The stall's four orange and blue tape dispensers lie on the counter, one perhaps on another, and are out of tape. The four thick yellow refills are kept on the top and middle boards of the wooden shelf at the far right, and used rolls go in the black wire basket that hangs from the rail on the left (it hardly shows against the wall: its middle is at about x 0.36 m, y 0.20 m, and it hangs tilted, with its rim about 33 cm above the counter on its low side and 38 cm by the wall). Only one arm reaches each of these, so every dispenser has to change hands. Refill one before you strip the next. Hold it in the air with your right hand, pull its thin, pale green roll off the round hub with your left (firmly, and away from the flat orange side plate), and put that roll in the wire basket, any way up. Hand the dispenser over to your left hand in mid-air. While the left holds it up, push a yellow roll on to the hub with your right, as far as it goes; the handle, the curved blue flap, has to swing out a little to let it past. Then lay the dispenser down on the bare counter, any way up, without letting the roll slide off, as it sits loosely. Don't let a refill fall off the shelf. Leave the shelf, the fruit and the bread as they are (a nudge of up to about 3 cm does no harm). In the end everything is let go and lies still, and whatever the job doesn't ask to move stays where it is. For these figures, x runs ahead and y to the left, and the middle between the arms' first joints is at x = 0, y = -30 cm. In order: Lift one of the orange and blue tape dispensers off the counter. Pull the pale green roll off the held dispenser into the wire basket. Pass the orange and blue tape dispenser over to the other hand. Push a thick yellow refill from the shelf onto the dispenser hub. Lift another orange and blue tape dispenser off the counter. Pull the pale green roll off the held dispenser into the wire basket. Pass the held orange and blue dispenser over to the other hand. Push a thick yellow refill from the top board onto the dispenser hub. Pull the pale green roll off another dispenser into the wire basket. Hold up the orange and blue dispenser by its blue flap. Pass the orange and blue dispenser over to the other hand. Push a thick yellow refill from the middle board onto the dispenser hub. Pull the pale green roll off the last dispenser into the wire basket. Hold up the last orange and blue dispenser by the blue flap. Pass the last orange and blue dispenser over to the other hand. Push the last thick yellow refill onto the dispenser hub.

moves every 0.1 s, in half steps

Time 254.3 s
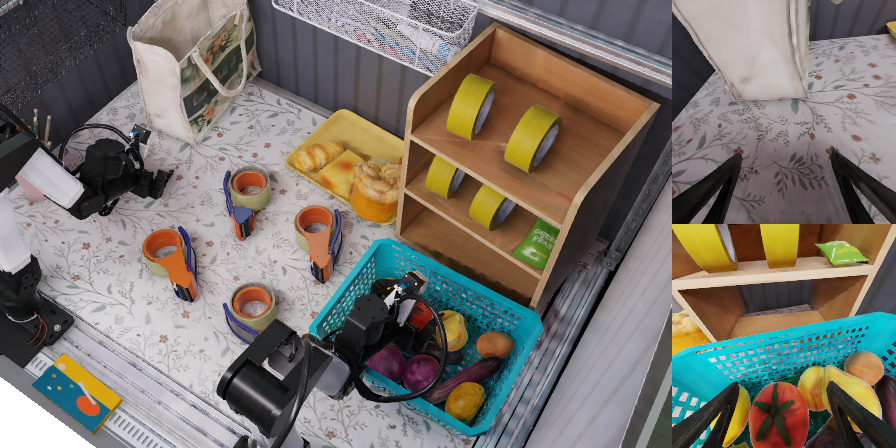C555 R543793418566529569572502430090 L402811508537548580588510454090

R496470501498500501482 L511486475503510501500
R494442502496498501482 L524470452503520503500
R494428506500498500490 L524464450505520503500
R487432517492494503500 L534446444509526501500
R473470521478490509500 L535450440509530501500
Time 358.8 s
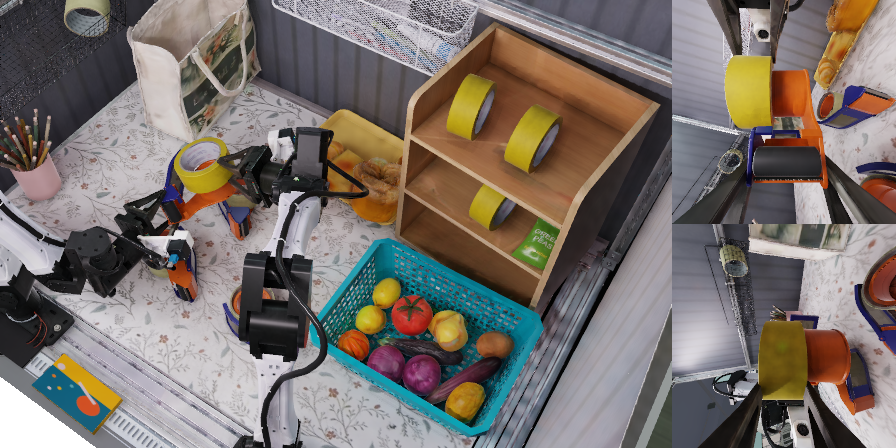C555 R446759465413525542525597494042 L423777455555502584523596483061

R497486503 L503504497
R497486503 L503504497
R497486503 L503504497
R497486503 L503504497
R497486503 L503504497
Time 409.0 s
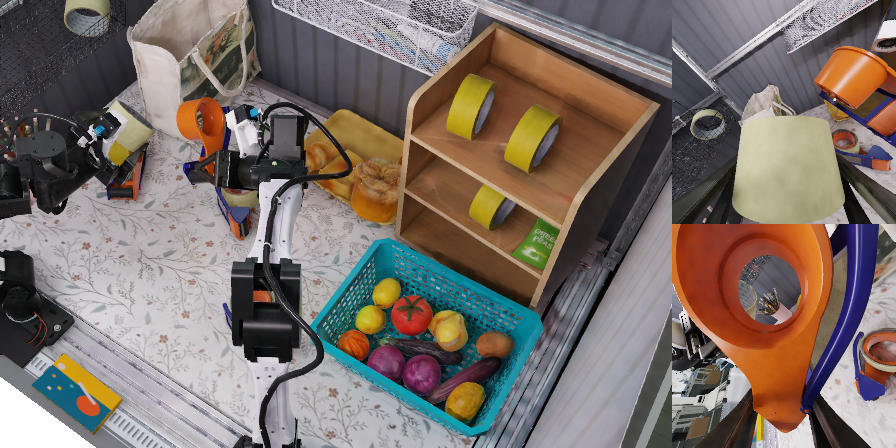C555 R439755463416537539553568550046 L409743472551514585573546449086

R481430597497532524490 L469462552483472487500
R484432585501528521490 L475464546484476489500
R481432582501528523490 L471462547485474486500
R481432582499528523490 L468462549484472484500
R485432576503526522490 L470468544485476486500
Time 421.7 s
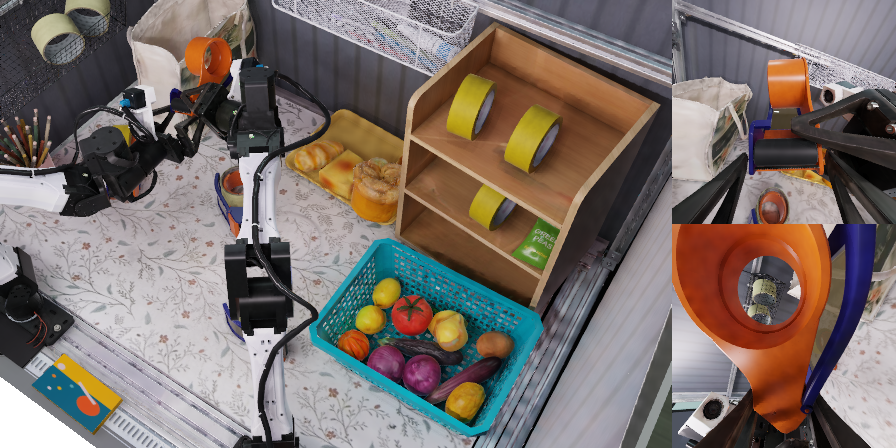C555 R432740490423524559541589518046 L436745485556492583578470445077

L502490499
hold
hold
hold
hold
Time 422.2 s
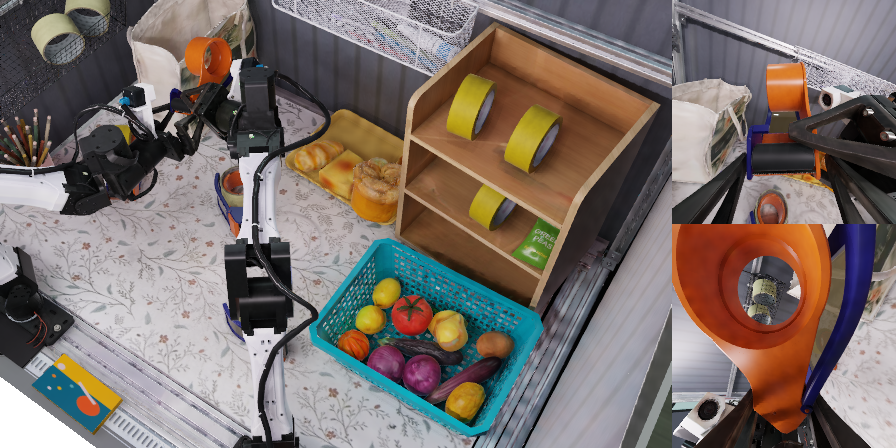C555 R432740490423524559541589518046 L436744485556491583578470445077

L500502500497498499460
L500500500497498499460
L504498499499502498460
L503498497500502500460
L503498497500502500460
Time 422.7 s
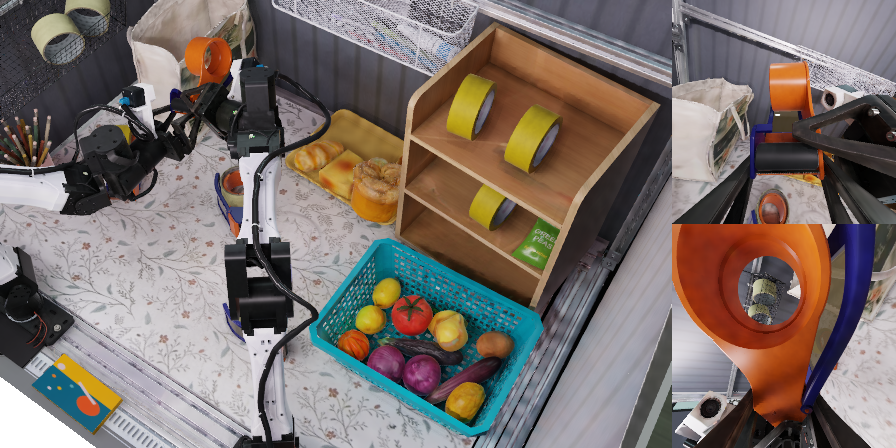C555 R432740490423523559541590518046 L436744485554492584579470446061

hold
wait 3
R500500500501500497518
R500500500501500497518
R500500500502500499516
L499494503
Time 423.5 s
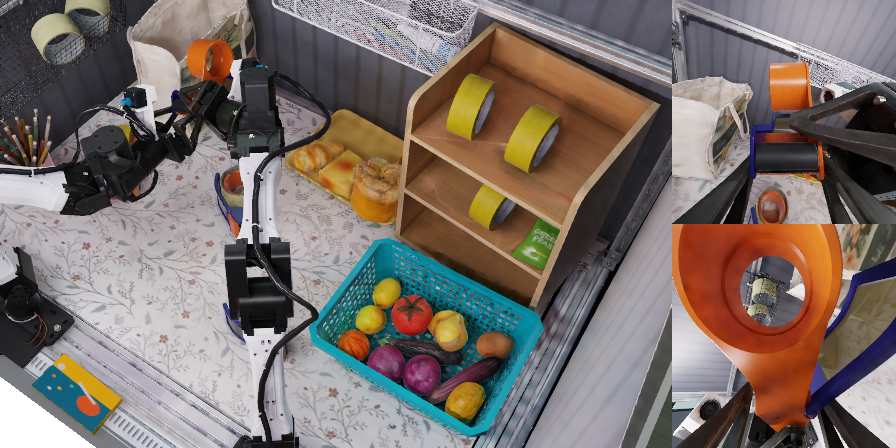C555 R432740490423524559541589518062 L436745484555493583579470446061

L497494503
L499494503
R520494489 L499496503
R541488476 L499496503
R564482464503506495500 L499494503
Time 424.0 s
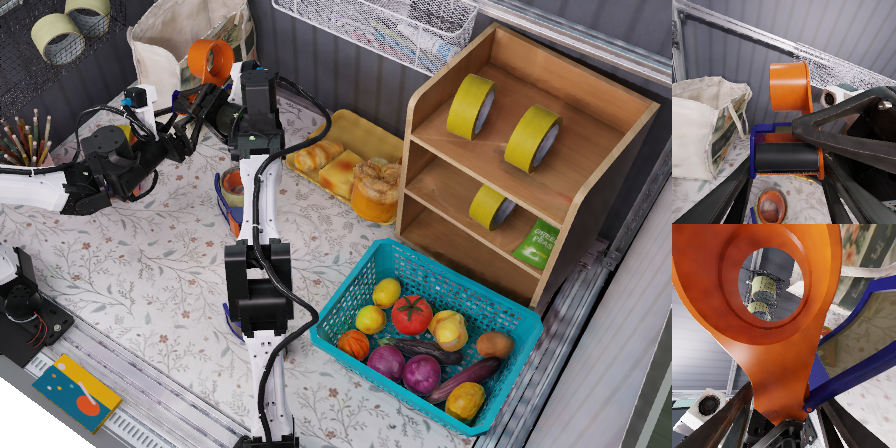C555 R433740488423524559541589518062 L437744484556493583578470445061

R582472456506510494500 L498496501
R587474457508512491500 L498496501
R585482459506514487500 L498496501
R581492465507516483500 L497496503
R582504467504518482500
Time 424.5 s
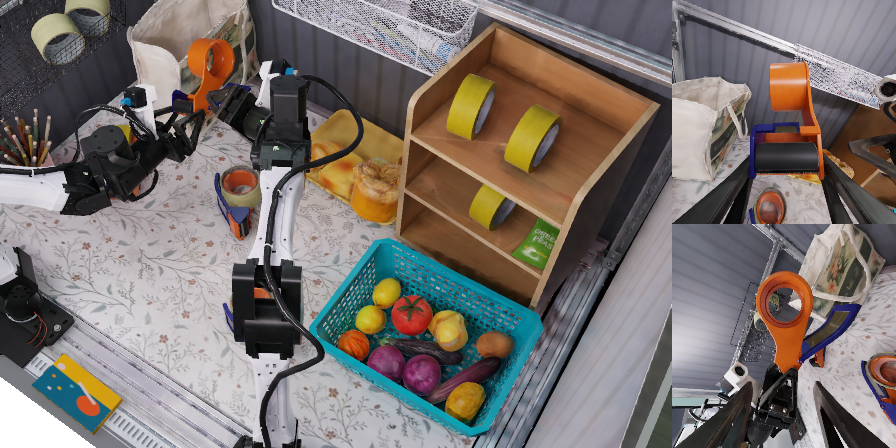C555 R449732480430523567549584523062 L437744484556492583578470445061

R588510467502524480500
R595510469503528478500
R590510472501528478500
R590508472502530474500 L504506499507500508490
R592512474501532472500 L507512496512500517490
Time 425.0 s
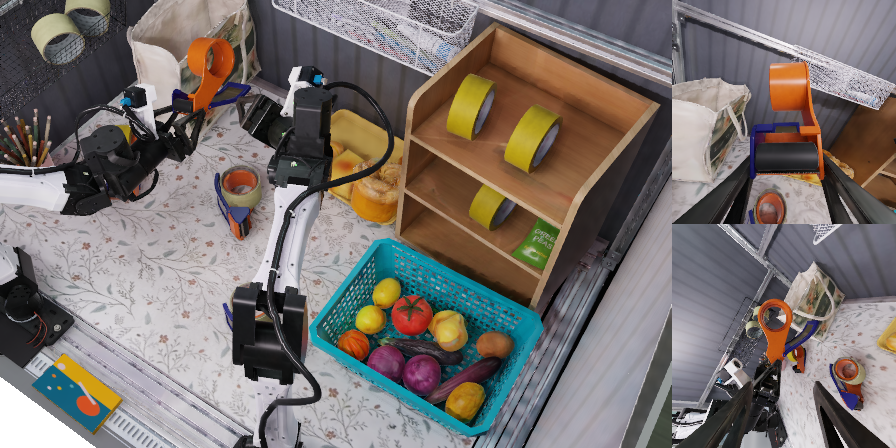C555 R464727473444524579563575522062 L437744484556492583578471444061

R579520478497528478500 L509514495513500521490
R585520478496530476500 L511520490518500528490
R589518477496534474500 L513524487522502535490
R578524481495530478500 L513524487521502531490
R583520477494532477500 L514530485523502537490
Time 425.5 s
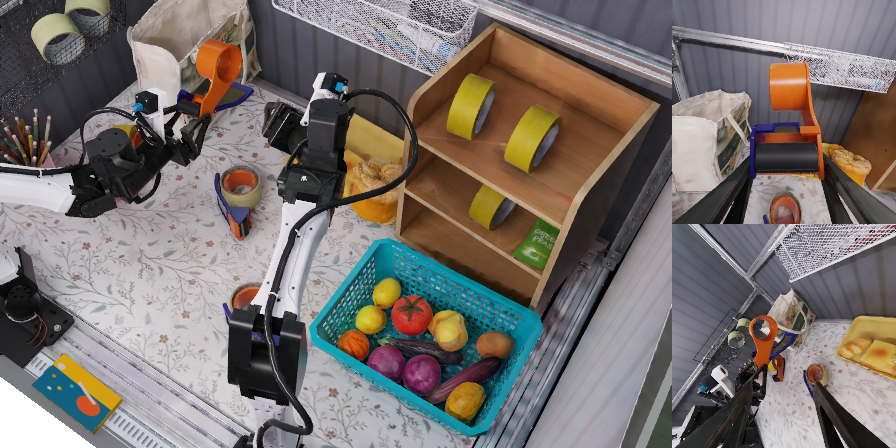C555 R479724468462527588577563514062 L439746484557491582581489442061

R587518476496534474500 L516534484526502540490
R576522481493530479500 L514532485521502533490
R581520477494532477500 L514534485523504537490
R587518476494534475500 L515532482525504538490
R576522481491530480500 L513526483521504531490
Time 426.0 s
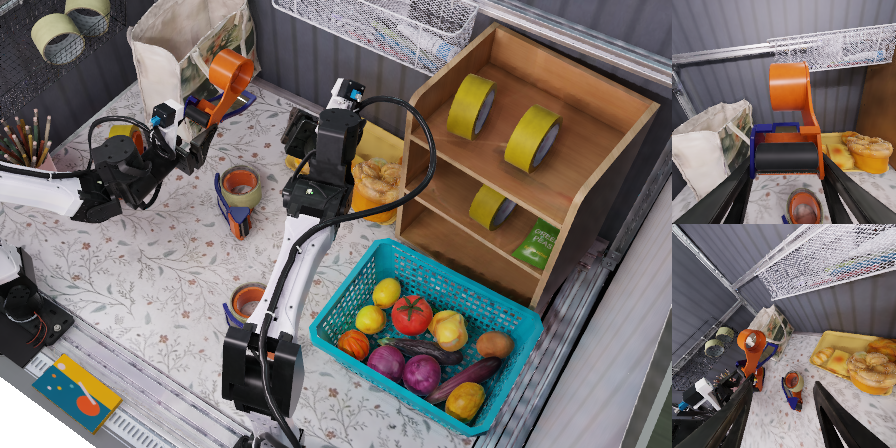C555 R492722463481527594587549503062 L441750483559491580580514442061

R584518479492532477500 L516530480524504534490
R589516475491534473500 L516532480525504538490
R577520479491530480500 L513530483521504533490
R584516474491532478500 L515532482524504534490
R589516471490534476500 L515530482526504535490
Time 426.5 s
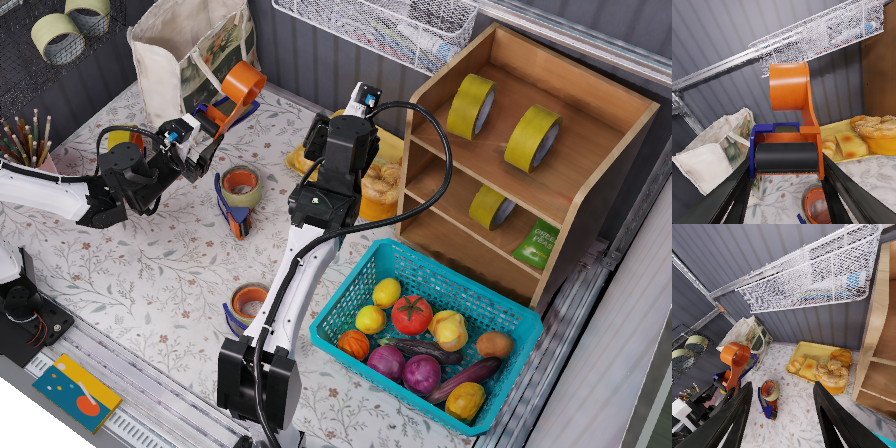C555 R504719459500527596593535490062 L444753481561492578575537445061

R580520476489530480500 L515530482523504530490
R587518471487532479500 L515530480523506532490
R591516468486532477500 L515528480523506532490
R585516472487530479500 L513526481523506530490
R591508468489532478500 L515528480523506530490
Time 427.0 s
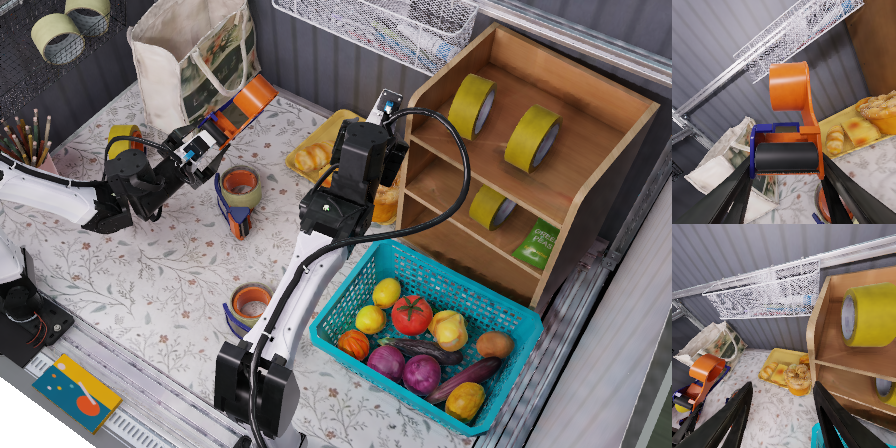C555 R519718453520527594594520474062 L446757480564492576566557451061

R592500465490530476500 L515530480525504532490
R592498465491530478500 L515530480523504530490
R596494466491530478500 L515530480525504532490
R596488472491528478500 L513528481525504532490
R595486475492526477500 L513526481524506528490
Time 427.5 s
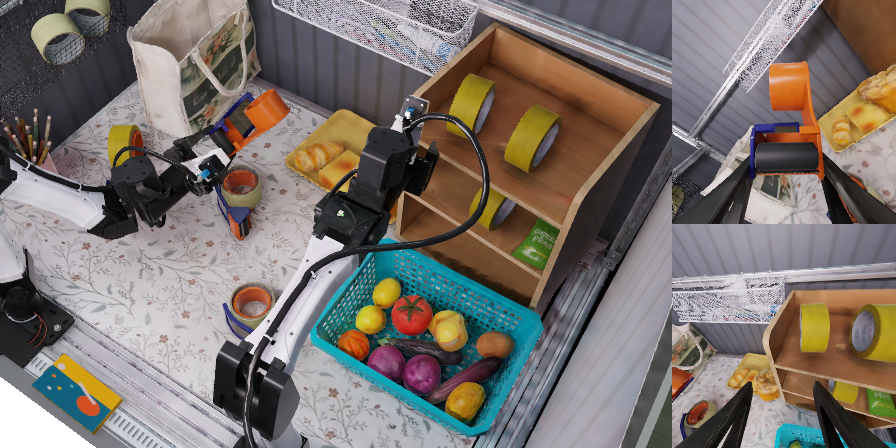C555 R535715447538525589591505460062 L449760479566493575553575460061

R576496488492520484500 L509524482518506522490
R565520512491514492500 L509522482518506522490
R556526530491510499500 L509522482518504523490
R556526536494510500500 L511524482518504523490
R552522531496510499500 L511524482516504522490
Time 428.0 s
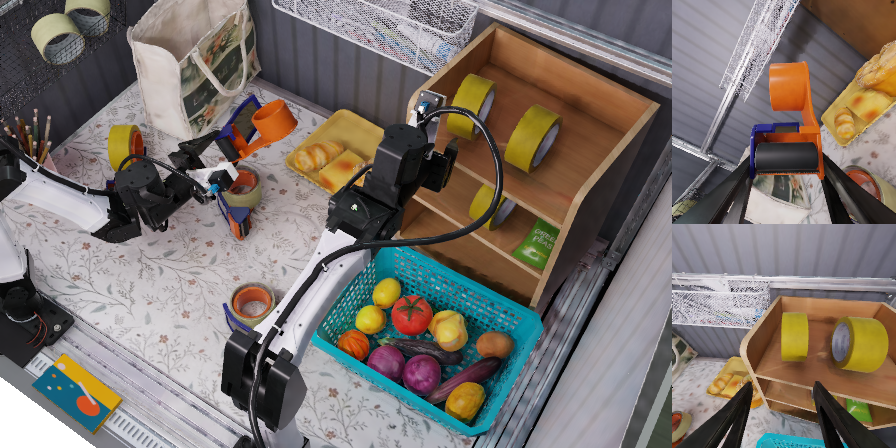C555 R543715448544526586590498456062 L450763478568493573542585469061

R542518520498510501500 L511524482518504522490
R536510513498510501500 L511522484520504521490
R532508508500508500500 L511522484520506523490
R530508509499508503500 L508520485517504520490
R530514509499508503500 L509516482516504518490
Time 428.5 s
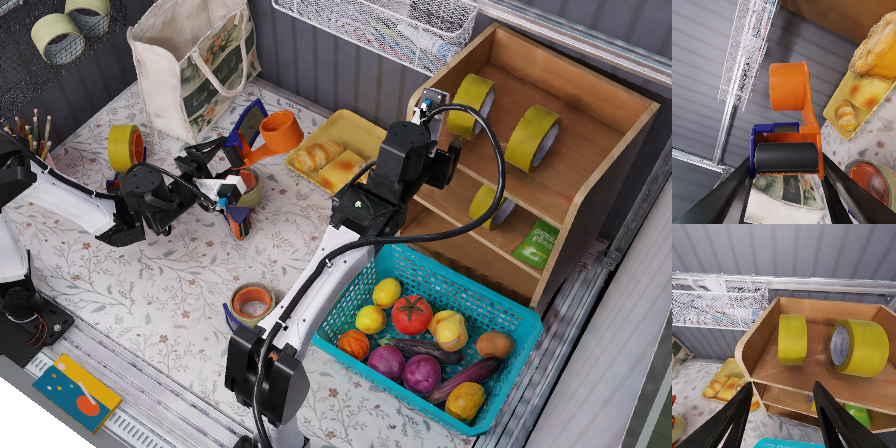C555 R544715449545525586589496455062 L452765477569494572530593479061

R530516509497508503500 L509518482519504519490
R525518506497506503500 L510518484516504516490
R516512505 L504514486510504511490
R506504500 L503508489504504505490
R499496498 L500506487
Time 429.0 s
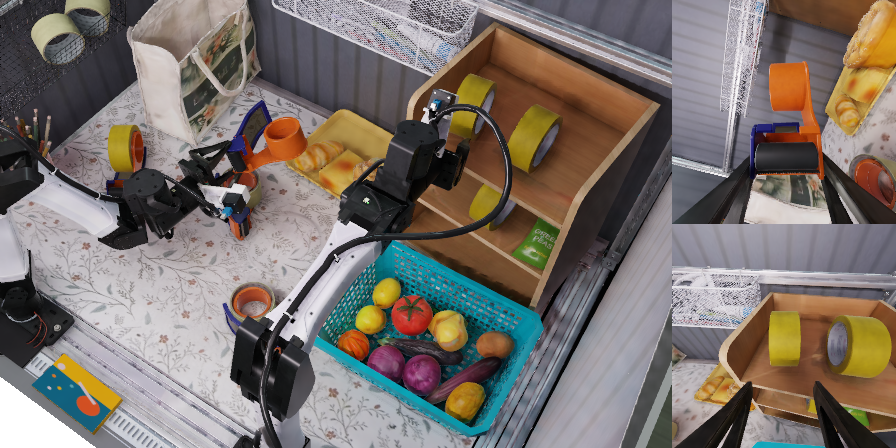C555 R548718450547527584588496452062 L453767477570494571522597486061

R497496499 L500506487
R499496498 L500506487
R497496499 L499506490
R497496499 L498506494
R497496499
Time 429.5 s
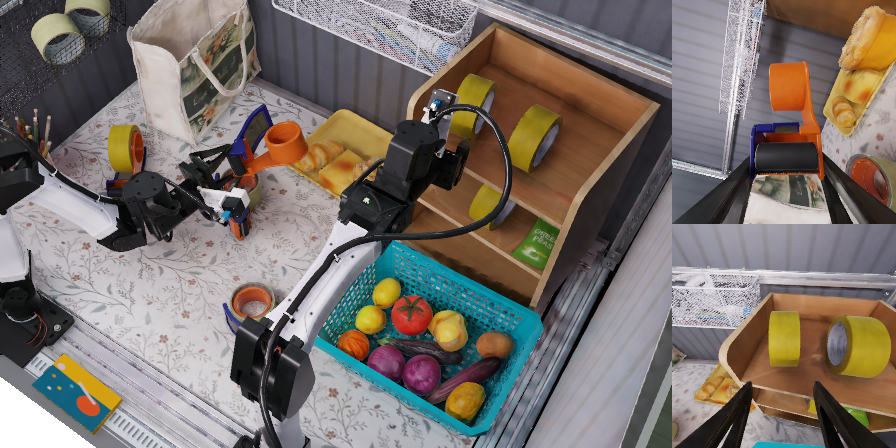C555 R548718450547527584588496452062 L453768475571495570521597486061

R497496499
R497496499
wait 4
R513500519
R525504536
R529510543
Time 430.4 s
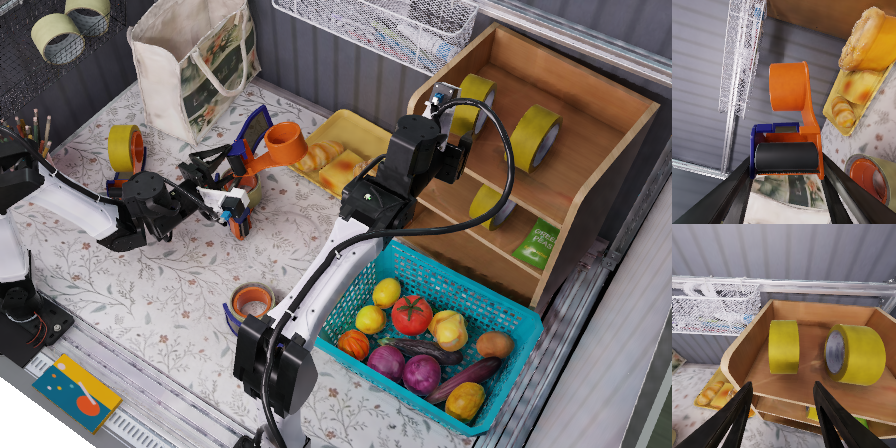C555 R549714452547524585588496452062 L453768475571495570521597485061

R526530548
R521536546495498504500
R516528541
R510520530
R511518526
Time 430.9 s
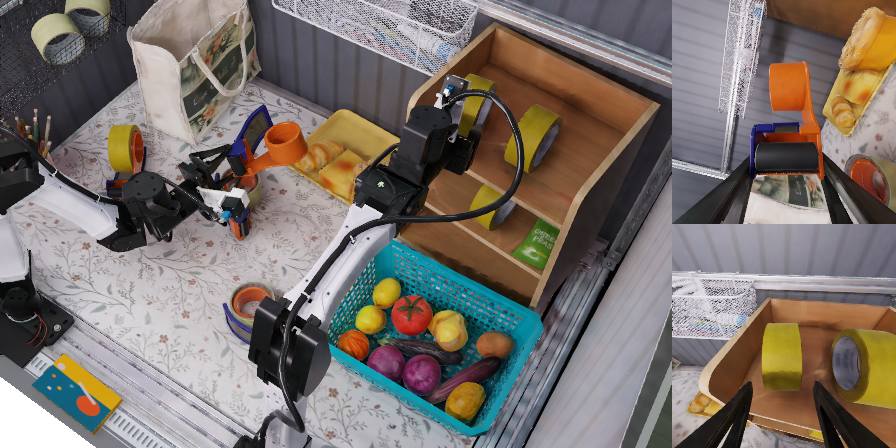C555 R553718458547526584588497452062 L453768475571495570521597485061

R511516526
R511518528
R511520526
R509524516
R509522508497500503500
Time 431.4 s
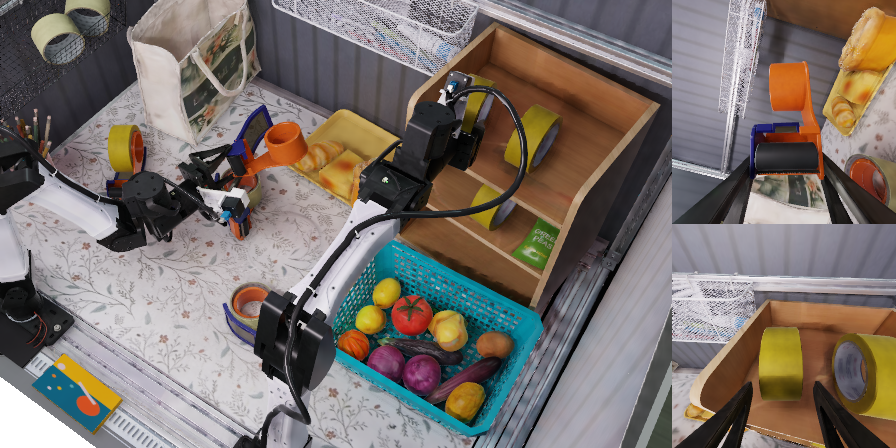C555 R555718460547525584588497452062 L453768475571495570521597485061

R506520506
R504520507
R501520508
R501520510
R501520510
R501520510
R503520508
R503520508
R502516506
R501512504
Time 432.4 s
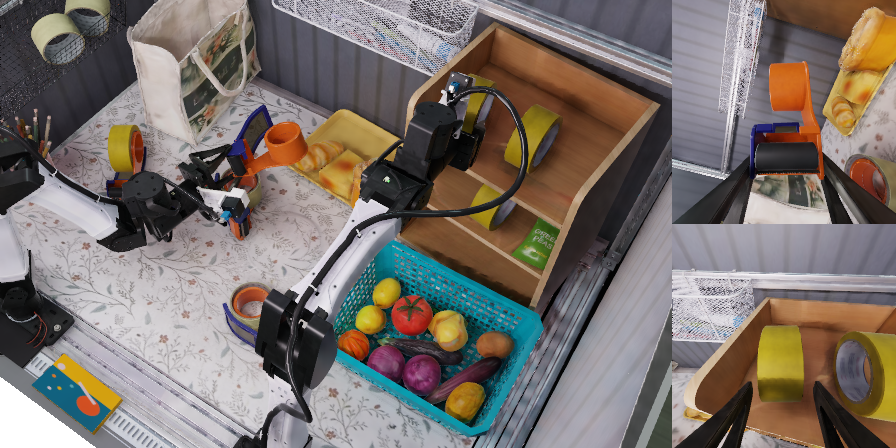C555 R555719461547526584588497452062 L453768475571495570521597485061

R501510502
R500508500
R500506500
hold
hold
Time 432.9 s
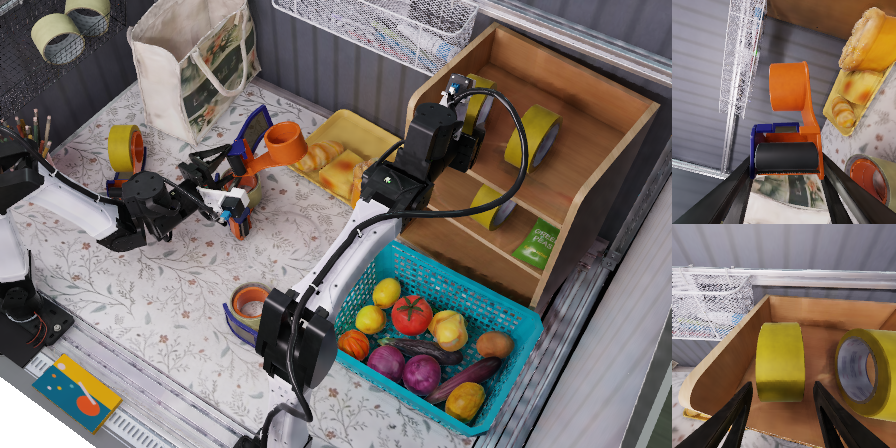C555 R555720461547527584588497452062 L453768475571495570521597485061

hold
R500500500500500500460
R500498500500500500460
R500500500500500500460
R500500500500502500460
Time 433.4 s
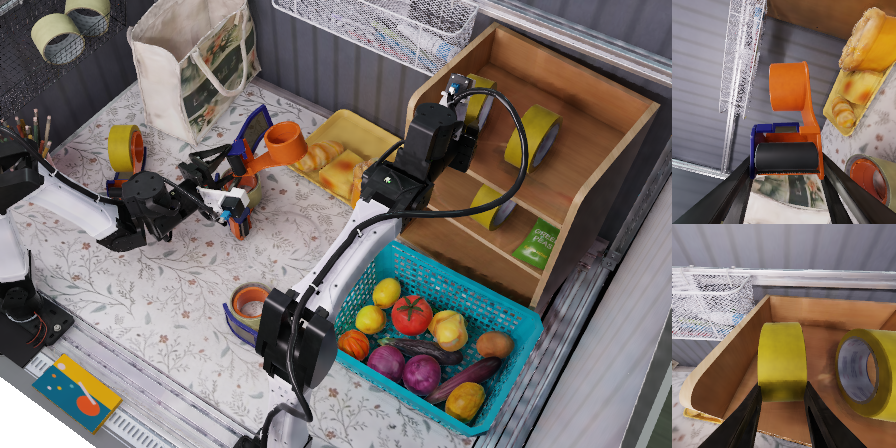C555 R555720461547527584588497452042 L453768475571495570521597485061

R500500500500502500460
R499498498500500500460
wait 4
R490492495
R482484491
R468482466
R454480444
R438478421
R431476411
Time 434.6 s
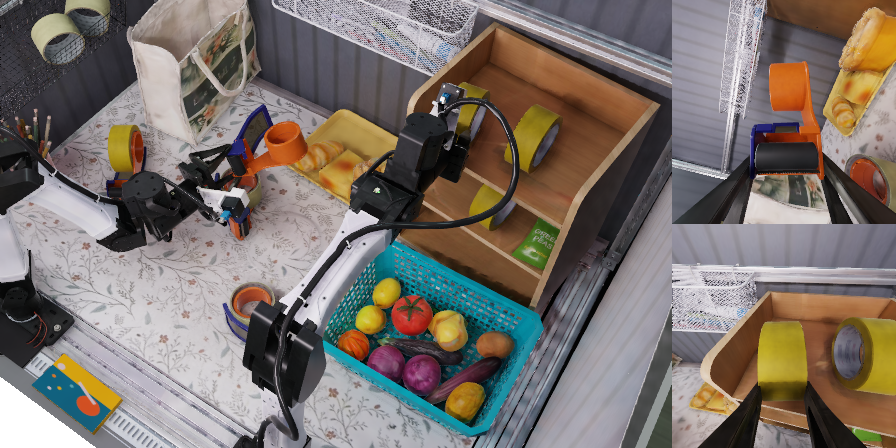C555 R550721454547528584588497452042 L453768475571495570521597485061

R433474413
R429466420503496503490
R426460428506494506490
R424454435507494508490
R412438449511488520490
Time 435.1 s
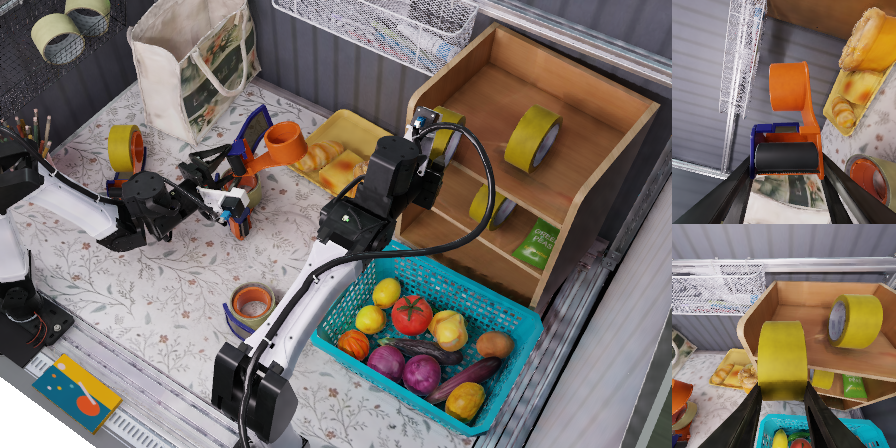C555 R538720441544532584588501453042 L453768475571495570521597485061

R401422461512484530490
R398420485513482540490
R398418502514480544490
R403450526511482547490
R409488545504484551490
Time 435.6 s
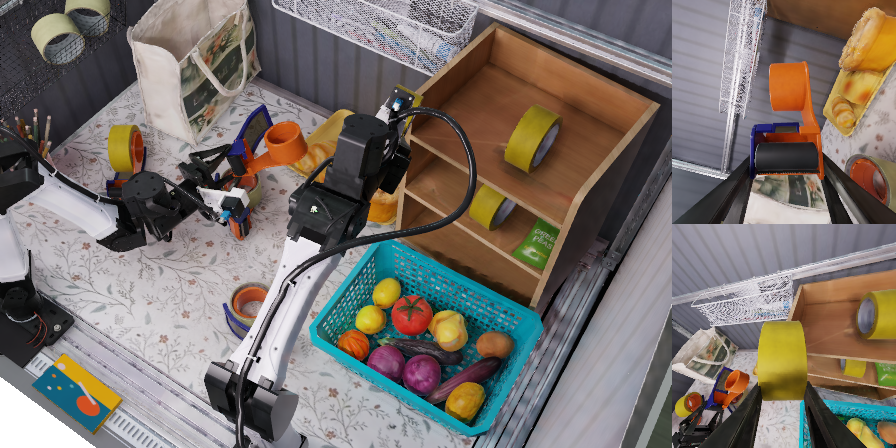C555 R521708441528535589589525462042 L453768475571495570521597485061

R434510537501488542490
R439510537502490539490
R438498535506494538490
R442484534511494532490
R435484545511494532490
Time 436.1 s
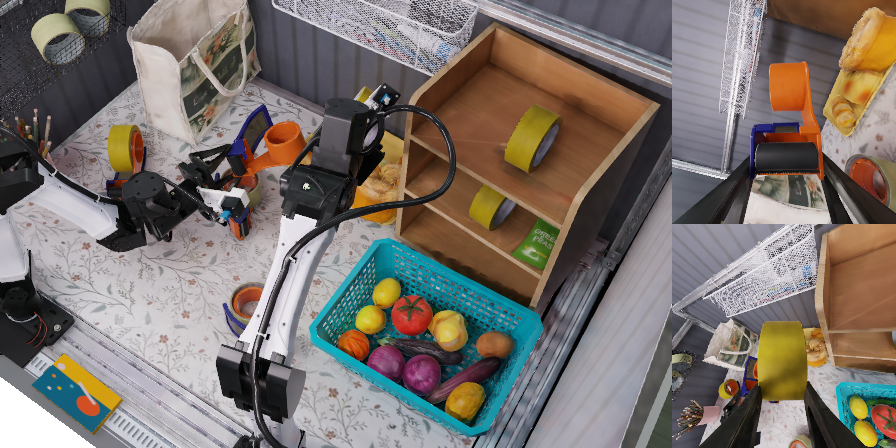C555 R508716450514546588582545464042 L453768475571495570521597485061

R440488547511496534490
R442486547511496532490
R441492551511496532490
R442488555513496534490
R441484557515496533490
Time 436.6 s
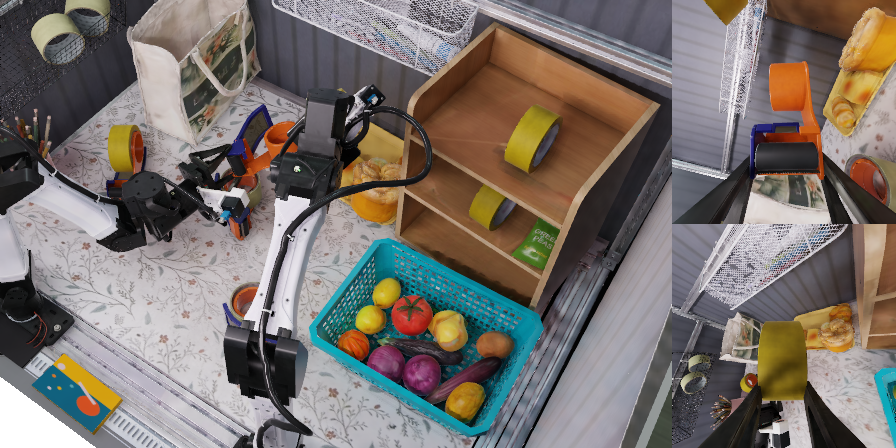C555 R497725460503551586570560462042 L453768475571495570521597485061

R438482562515496533490
R437482565514498535490
R440478562515498533490
R440478562516498535490
R438476562514498535490
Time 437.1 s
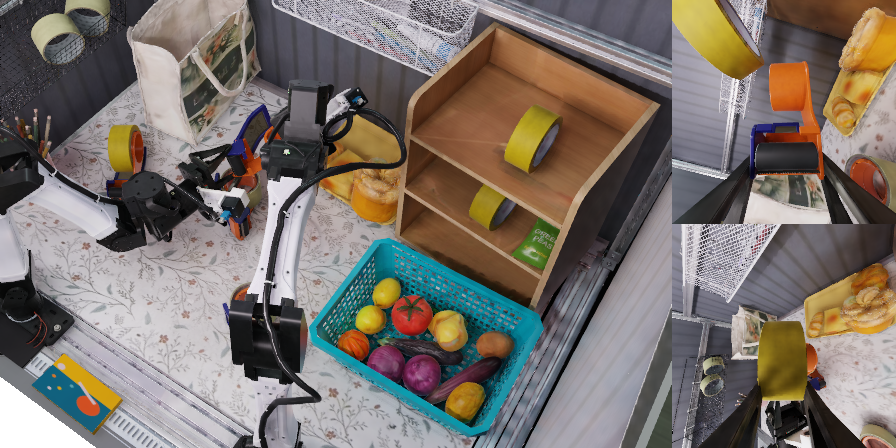C555 R486733471492555583555572458042 L453768475571495570521597485061

R440472562515498533490
R444472559514498531490
R451472548513498527490
R459466541514498525490
R465460535515496520490
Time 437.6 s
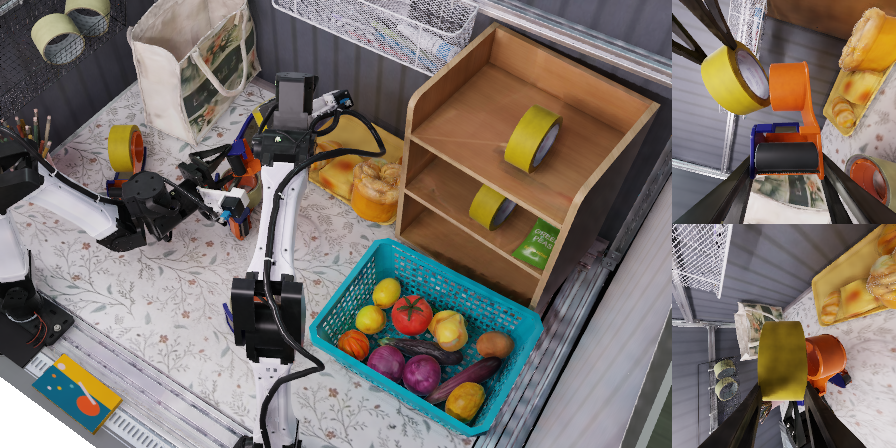C555 R477739480485556582541579454042 L453768475571495570521597485061

R471456526518496515490
R475458521518496511490
R480460517518496509490
R482468514516494505490
R484478514515494506490
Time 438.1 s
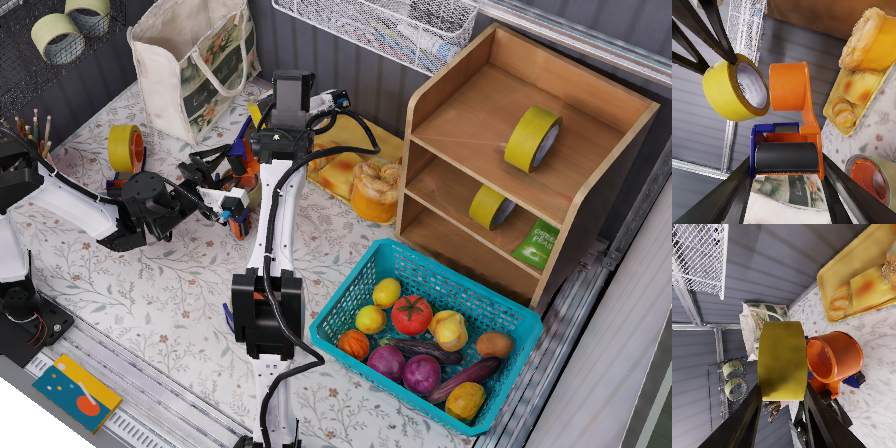C555 R475739482482553583535582455042 L453768475571495570521597485061

R484486514512494504490
R485486511512494504490
R485474511513494502490
R486470509515494501490
R486464509515494501490
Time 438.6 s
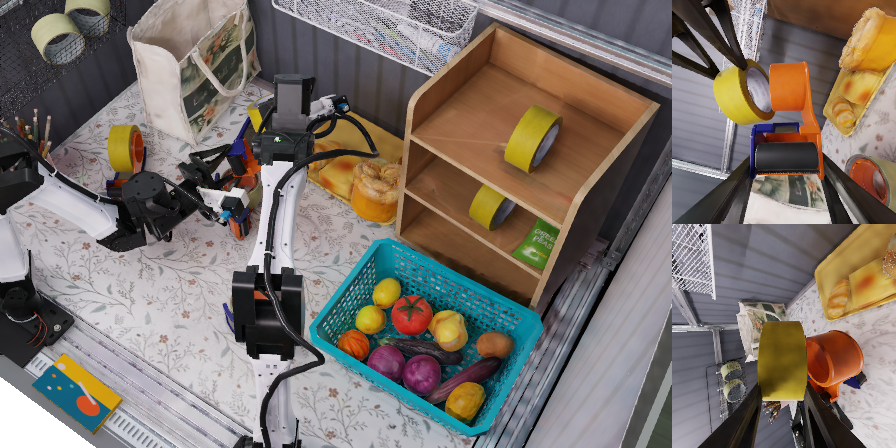C555 R475742483481554582533582454042 L453768475571495570521597485061

R485466507515494499490
R487464504515494499490
R487464506515494499490
R489468504513494500490
R492474501510494499490
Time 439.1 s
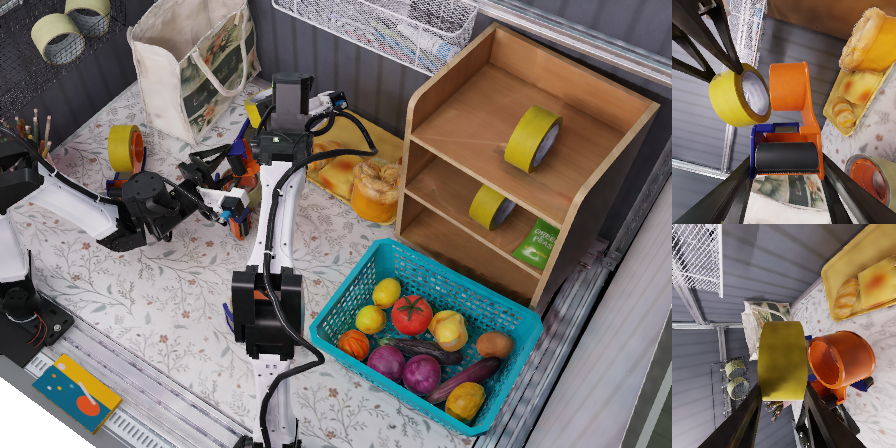C555 R474741484480551584533584457042 L453768475571495570521597485061

R495478497506496498490
R499484496
R501486496
R501486496
R501486496
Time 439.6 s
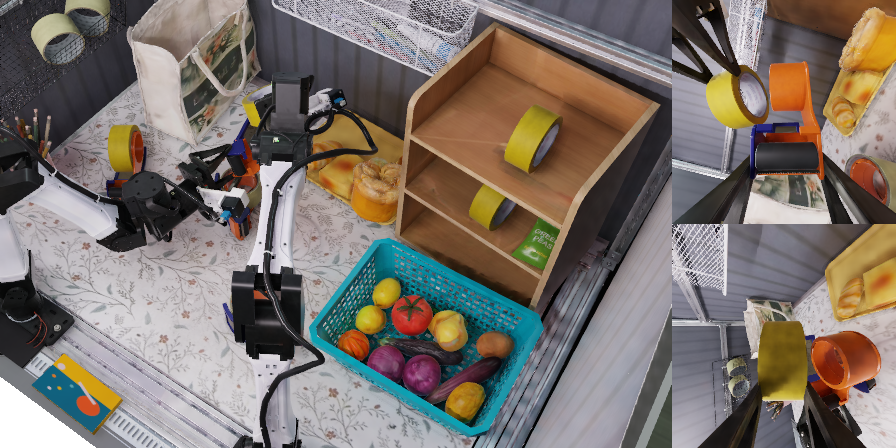C555 R473740485479549584535584459042 L453768475571495570521597485061

R501488496
R501488496
R501494496
R501498496
R501500496
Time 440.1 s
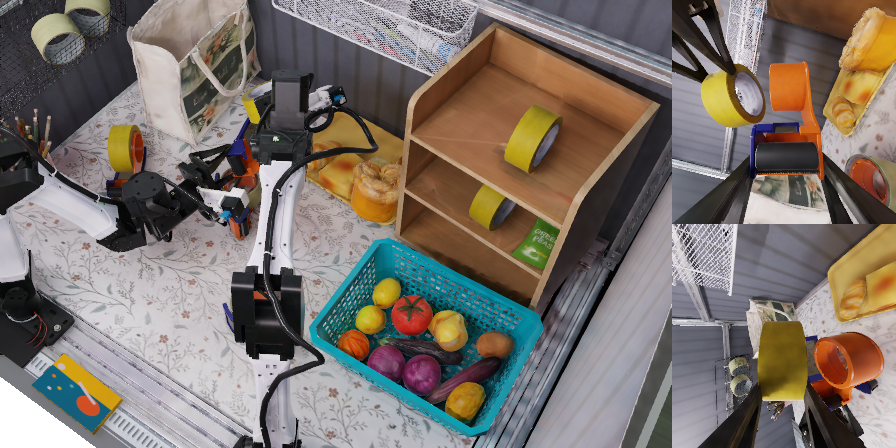C555 R473738485479548585535585460042 L453768475571495570521597485061

R501502496
hold
hold
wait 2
R505506496503500501490
R511514494505500503490
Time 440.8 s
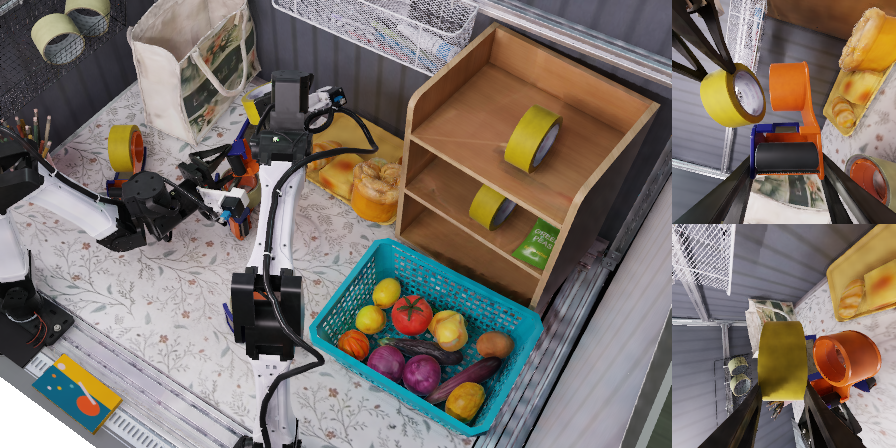C555 R473738484479549585535585460042 L453768475571495570521597485061

R510524492507498502490
R508528499507498502490
R511528507509498501490
R514526510509500501490
R516518510509500501490
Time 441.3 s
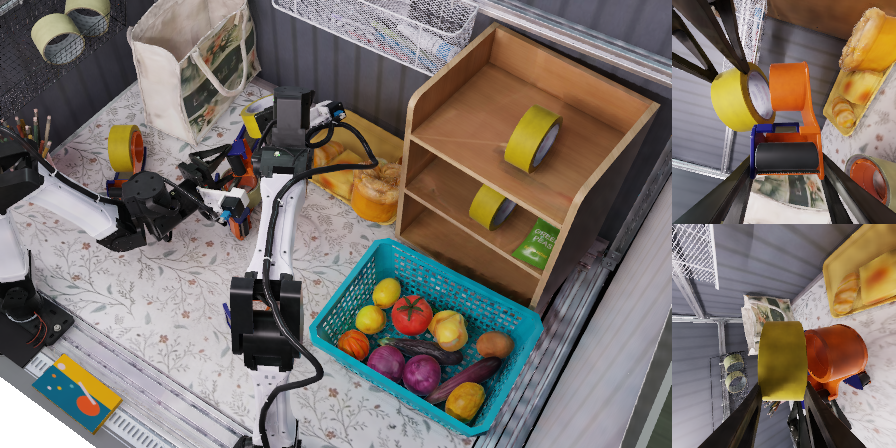C555 R473744481477549584535585460042 L453768475571495570521597485061

R516514510506500500490
R513510508508500499490
R513512506506500500490
R513516502
R515516501
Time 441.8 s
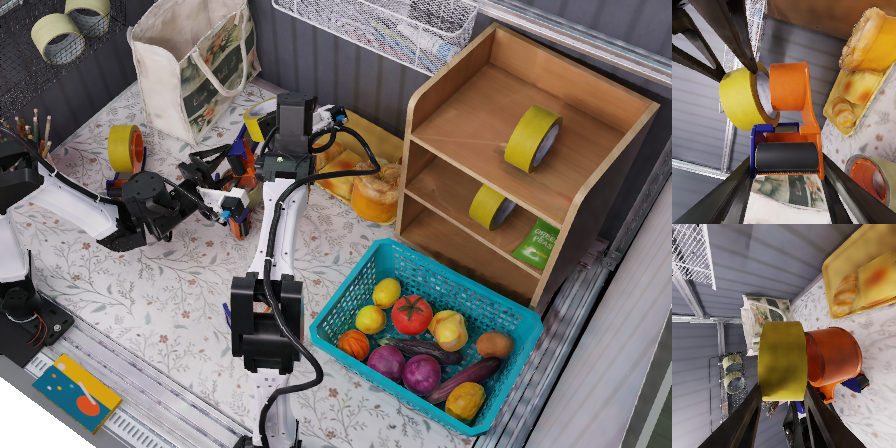C555 R474746481477548585535586462042 L453768475571495570521597485061

R516514497
R515510495
R512506498
R509506501
R508508506
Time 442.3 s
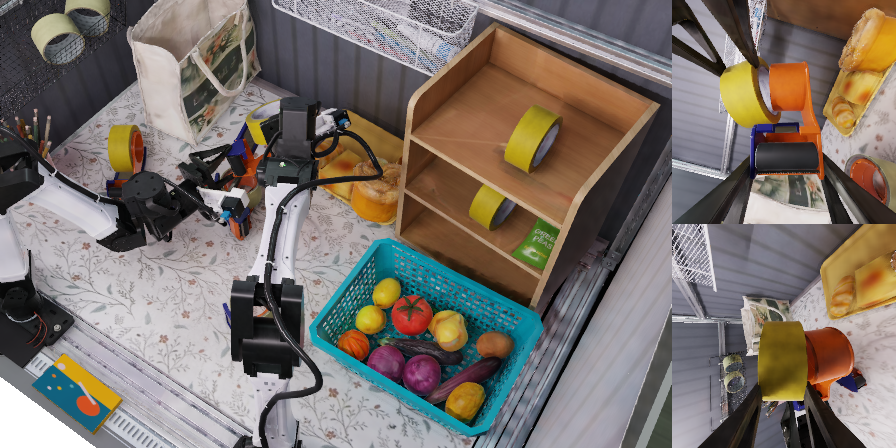C555 R475746480477547585535586463042 L453768475572495570521597485061

R508512506
R508510506
R506506504
R501502504
R499504504
